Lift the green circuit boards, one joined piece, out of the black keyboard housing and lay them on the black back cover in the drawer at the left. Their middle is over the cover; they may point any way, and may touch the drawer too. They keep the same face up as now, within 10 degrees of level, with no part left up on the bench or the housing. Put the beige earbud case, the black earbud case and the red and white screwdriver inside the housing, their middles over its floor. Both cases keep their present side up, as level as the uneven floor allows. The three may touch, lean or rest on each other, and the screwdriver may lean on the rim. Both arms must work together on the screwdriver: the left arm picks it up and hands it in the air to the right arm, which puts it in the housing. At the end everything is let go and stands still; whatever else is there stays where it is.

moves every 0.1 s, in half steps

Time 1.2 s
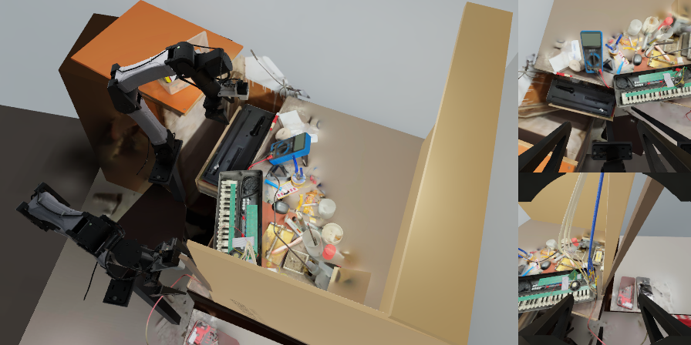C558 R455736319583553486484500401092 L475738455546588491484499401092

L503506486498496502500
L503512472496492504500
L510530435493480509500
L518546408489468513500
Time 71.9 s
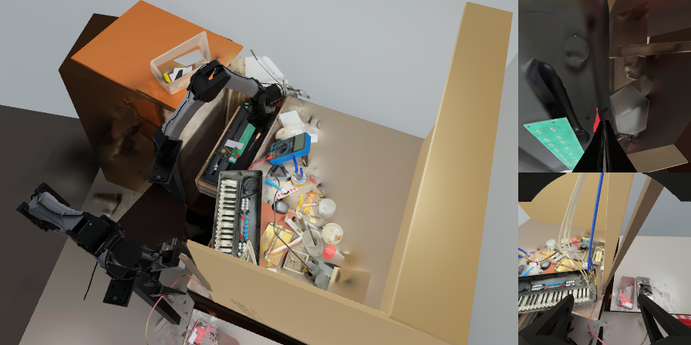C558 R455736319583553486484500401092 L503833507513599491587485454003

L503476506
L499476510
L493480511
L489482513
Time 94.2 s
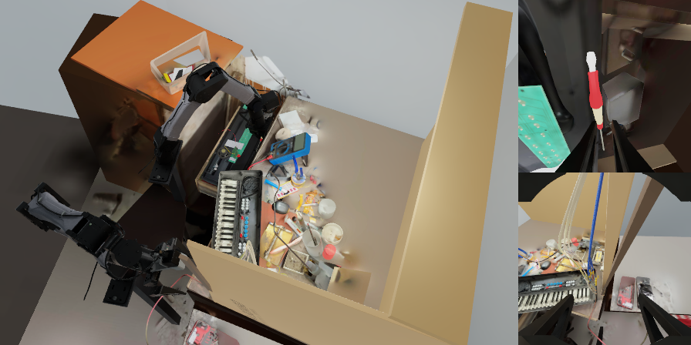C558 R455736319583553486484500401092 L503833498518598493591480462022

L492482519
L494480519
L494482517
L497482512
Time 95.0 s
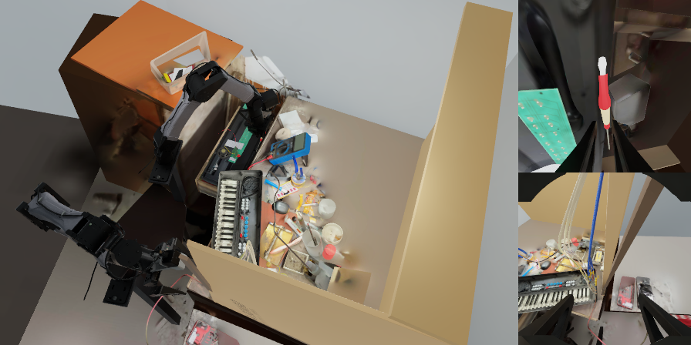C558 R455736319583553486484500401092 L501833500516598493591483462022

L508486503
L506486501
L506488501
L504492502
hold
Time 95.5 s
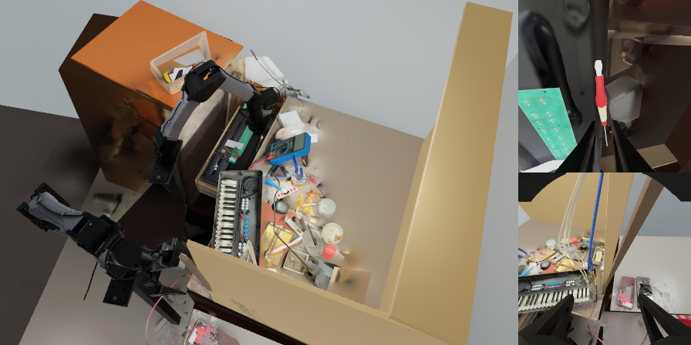C558 R455736319583553486484500401092 L502831501518598494590482462022

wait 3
L500504500500498502500
L502508500
L502512502500494502500
L502516502500492502500
L500520502500490502500
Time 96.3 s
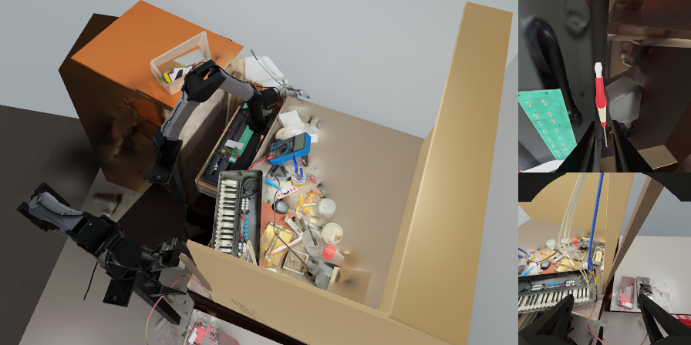C558 R455736319583553486484500401092 L502830502518598495591482462022

L502524502498488502500
L502528502498490500500
L504532502498492500500
L502536500498494500500
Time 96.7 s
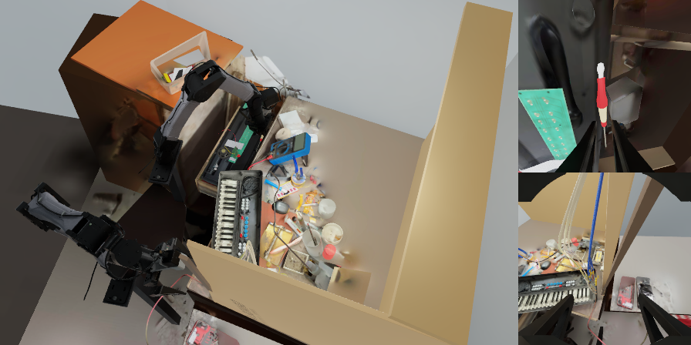C558 R455736319583553486484500401092 L502830502518598496592482464022

L500540500498494502500
L500544500498494502500
L500546498498494502500
L500548498498494502500
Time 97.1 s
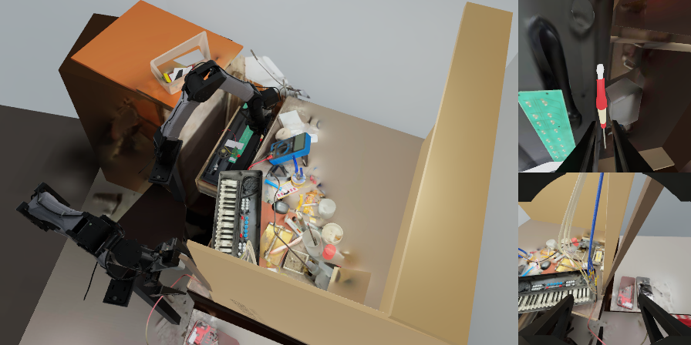C558 R455736319583553486484500401092 L503831502518598496592482465022

L498546498
L498544498
L496544496
L496544496498496504500
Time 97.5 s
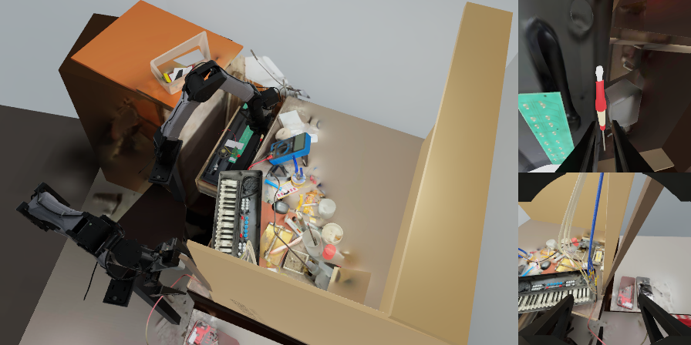C558 R455736319583553486484500401092 L503831502519598496592481465022

L496544496498496504500
L496542496498496504500
L493536495
L496520496
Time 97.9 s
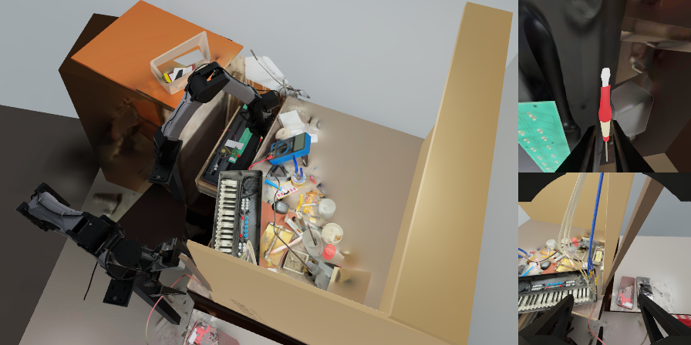C558 R455736319583553486484500401092 L502835502517598496593483466022

L498508498
L498508498
L498508498
L498508498
L498508498
L498508498
L498508498
L498508498
L498508500
L498508498
L498508498500500500495
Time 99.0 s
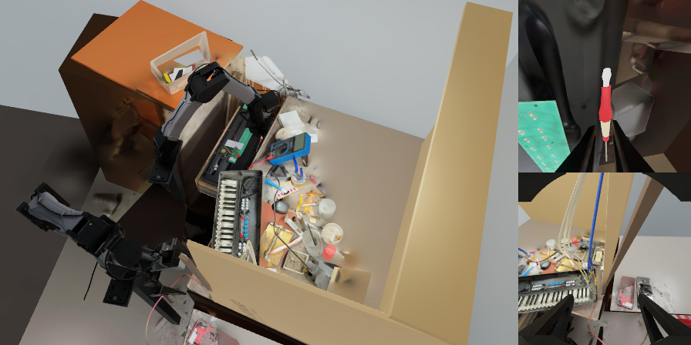C558 R455736319583553486484500401092 L502835502517598496593483467022

L498508498500500500495
L496508498500500500490
L494506497498502502491
L494506497498502502493
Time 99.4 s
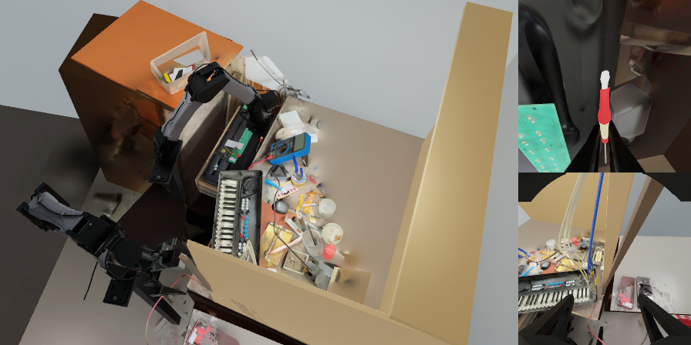C558 R455736319583553486484500401092 L503836502518598497593482467011

L493506495498502502494
L493506495498502502495
L493506495498500502495
L494506497498500502505
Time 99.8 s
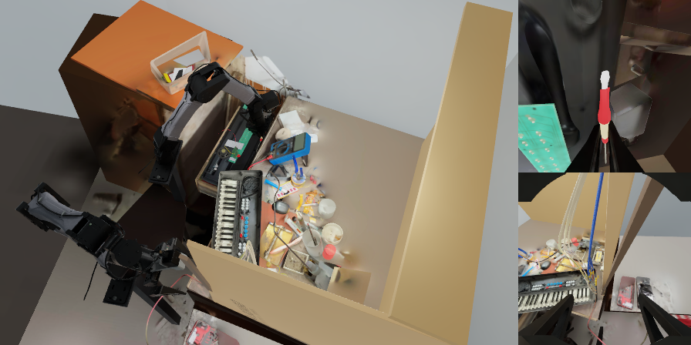C558 R455736319583553486484500401092 L503836503518598497593482467011

L493506495
L494506497
L493506495
L494506497
L493506495
L494506497
L493506495
L494506497
L493506495
L494506497
L493506495
L494506497
L494500497
L494496497
L494480497
L494466499
L492450501
L490432503
L481410508
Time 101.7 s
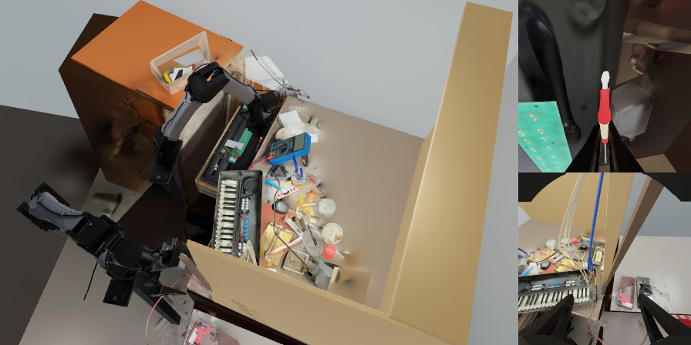C558 R455736319583553486484500401092 L502835502516599496593483468011

L475390512
L480388518
L483400514501504494500
L488426505500506496500
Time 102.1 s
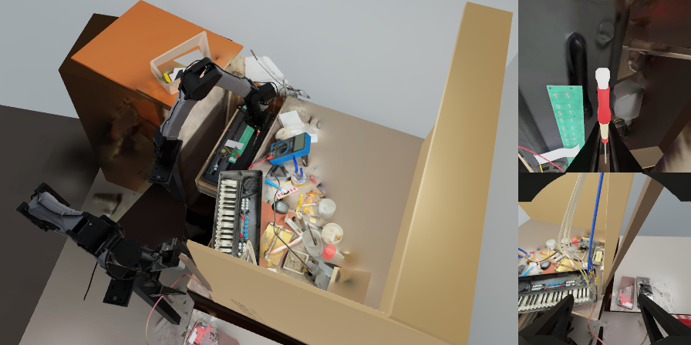C558 R455736319583553486484500401092 L499826505517599497594483469011

L490446499
L494452497
L498452500
L498452500
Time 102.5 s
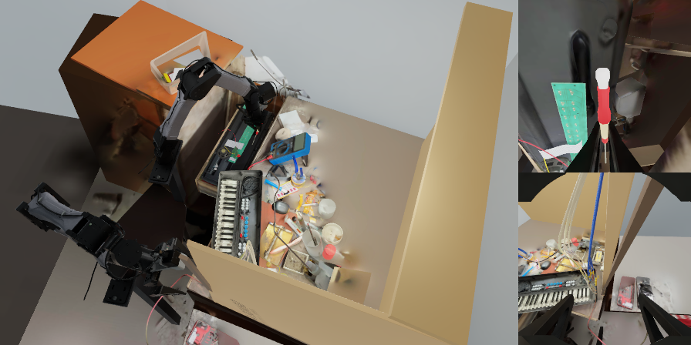C558 R455736319583553486484500401092 L498826504515599496593484468011

L500452502
L502454502
L506464503
L506478501
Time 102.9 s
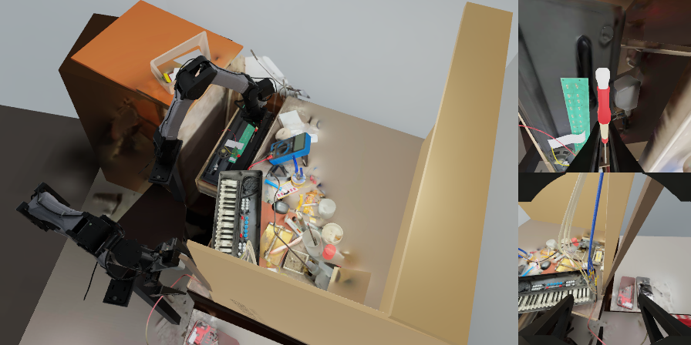C558 R455736319583553486484500401092 L497820504516599496593483467011

L506492501
L506496501
L508496503
L506498503
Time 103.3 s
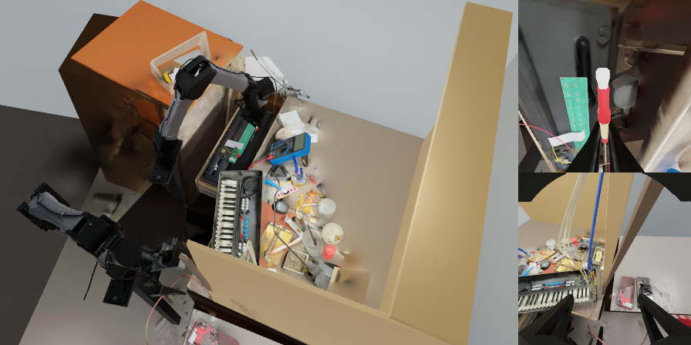C558 R455736319583553486484500401092 L498820504517598496593483466011

L504500502
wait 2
R501504510502498502500 L496490496
R502508520505496506500 L491476491
R504522546511490511500 L478438476
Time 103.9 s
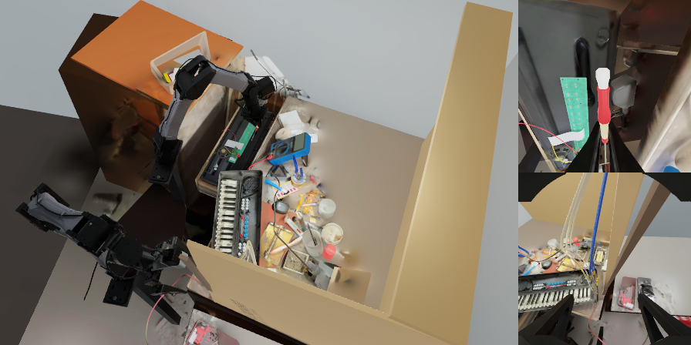C558 R455737321584554488486500401092 L498818504518598496592482466011

R507536570518486518500 L462406463
R506552590523482528500 L450398436494506499500
R505562598527482534500 L436410416488510497500
R503566600527484536500 L432452378479526494500
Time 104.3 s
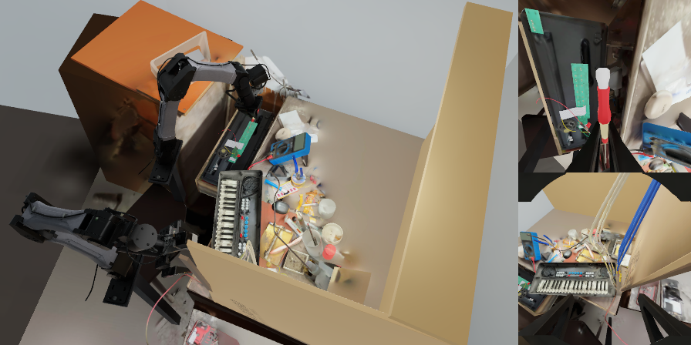C558 R458742337578562507502510400092 L493799499525597497590475465011

R503566600528486538500 L434484352473540488500
R503564600528486538500 L443502337468550481500
R505564600528486538500 L453504336467556473500
R509564598527486536494 L463498339467558465500
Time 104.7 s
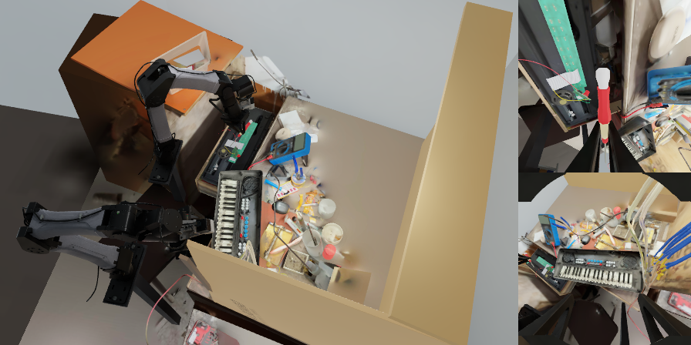C558 R460752355564573525511524403091 L481797476529593476579463451011

R511564599527484536494 L473492342468558459500
R518564605529482533486 L477488343468558455500
R524562610531480531489 L477486343468558455500
R531560612533478529484 L477486341468558455500
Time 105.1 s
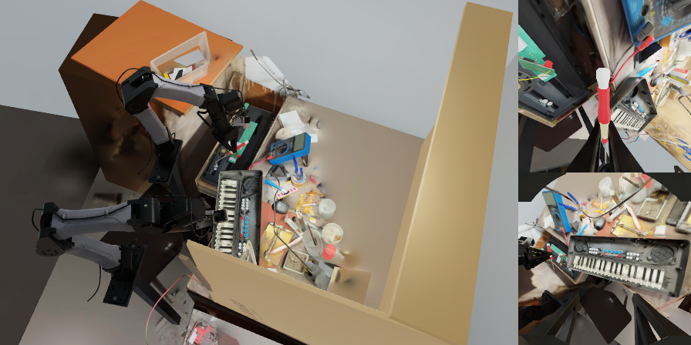C558 R463763370546579540515537408074 L474795452534582454556443440011

R533558613533476527489 L475484342465556453500
R537554613533476527484 L473482344463556453500
R539548617534476525489 L474480346463554453500
R538534611534478521486 L476478356464550455500
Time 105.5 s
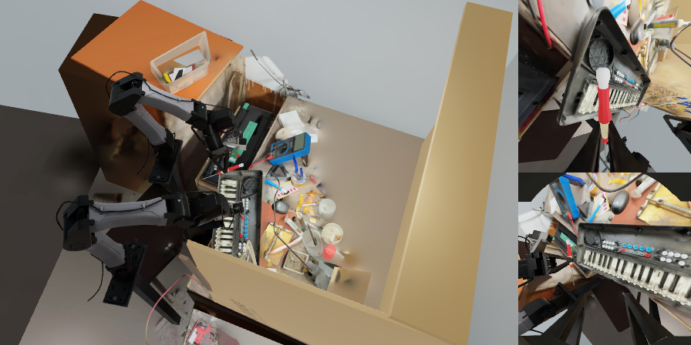C558 R468776386527580554518551416054 L467795428531567433525426437011

R536526605534478517491 L479476361464544459500
R528516590530480515490 L487474387469534465500
R525514578525482514494 L495472406471528469500
R515506557519488510500 L502474436477518474500
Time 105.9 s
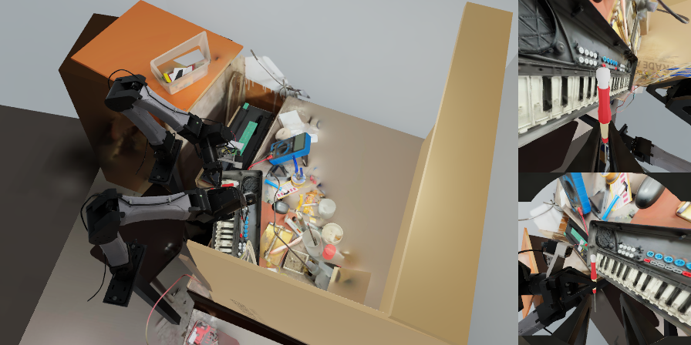C558 R472781398516575565520562424042 L463793412525555420503417444011

R508504543517490508500 L504478451480514480500
R501498528513494507500 L503488470487508487500
R502496522509496505500 L500494480489506493500
R499496516507496505500 L497500484492504497500
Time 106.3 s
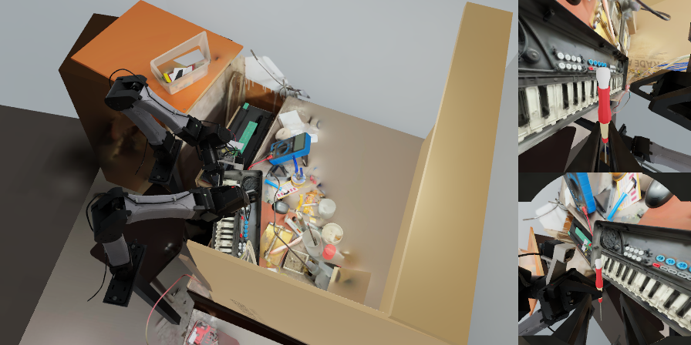C558 R473781401514572568521565427042 L464791409526550417496415448011

R499498516507496505500 L495504486492504499500
R499500514505496506500 L493506487494504499500
R497502512505496506500 L493506487494504499500
R497502510504496504500 L495504488496504498500
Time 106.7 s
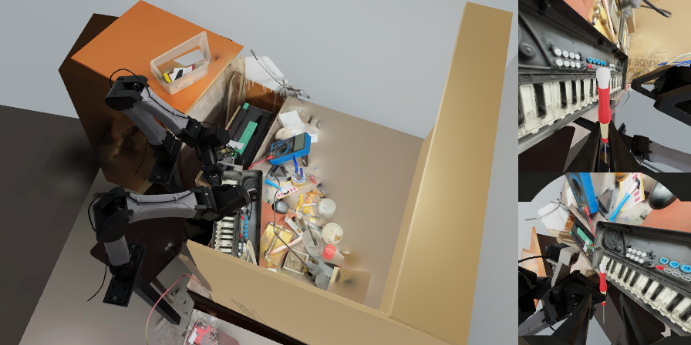C558 R474781402512571569521566428042 L463792408525549416496414449011

R495500507 L501498494
R496500504 L504496496
L504496498
hold
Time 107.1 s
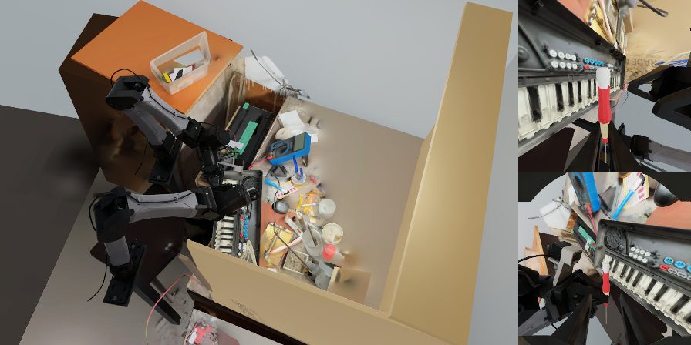C558 R473781403511571570521567429042 L463791407525547415494413450011

hold
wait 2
R500508504
R501514510498498502500
R500528522498496502495
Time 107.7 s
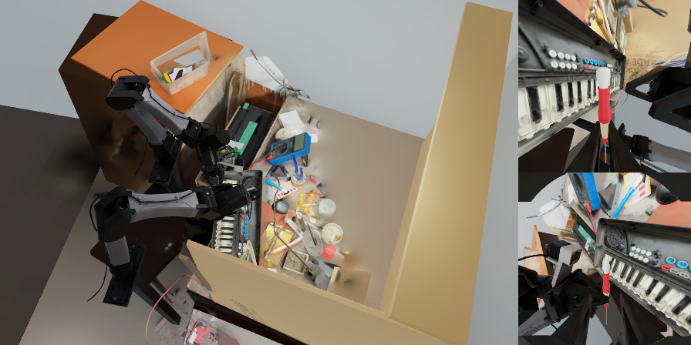C558 R473782404509571570521567429041 L463791407525547415494413450011

R503536532498494502495
R505538536
R509534533
R513526527
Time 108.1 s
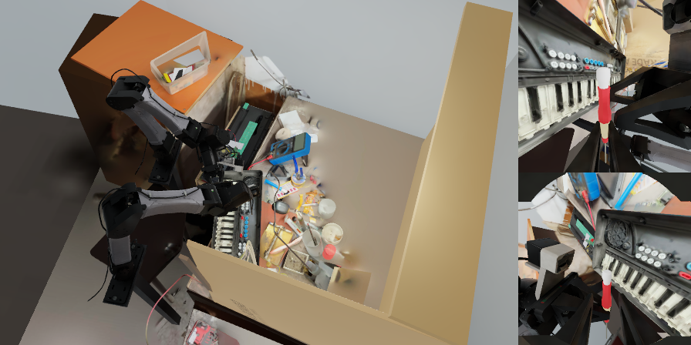C558 R472788410505571570522568430038 L463791407525547415494413450011

R514522523
R511520513
R509520505
R508518499
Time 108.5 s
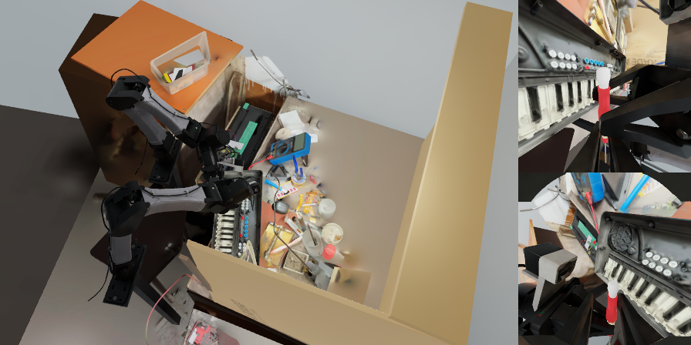C558 R473789413506570571523568431038 L463791407525547415494413450011

R506518495
R503518494496504498495
R501518494496504498495
R501518492494502501490
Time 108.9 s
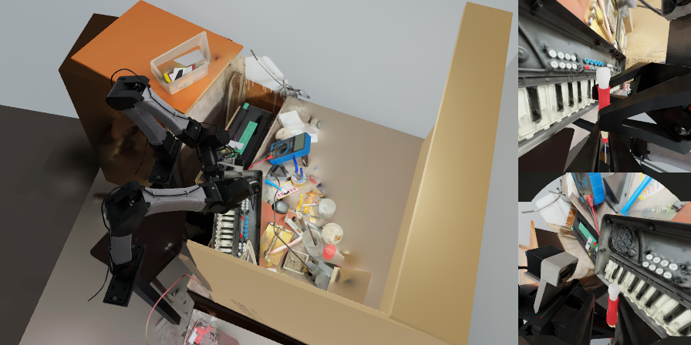C558 R474789413507570571523568431031 L463791407525547415494413450011

R499518492494502501490
R497516494496502500490
R495510494498502500490
R498508496498500500490
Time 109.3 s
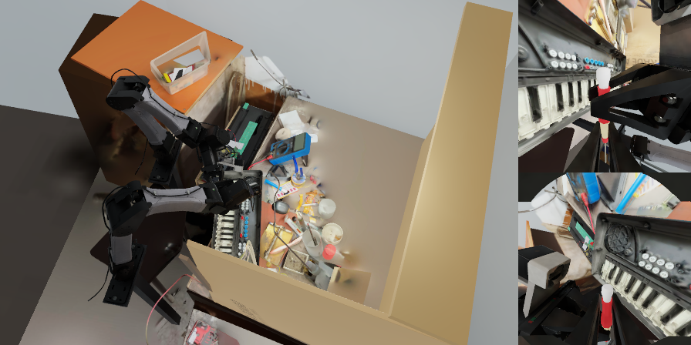C558 R474791413507571570522567430018 L463791407525547415494413450011

R500502498498500500491
R502498500500500500493
R502498500500500500493
R502498500500500500495
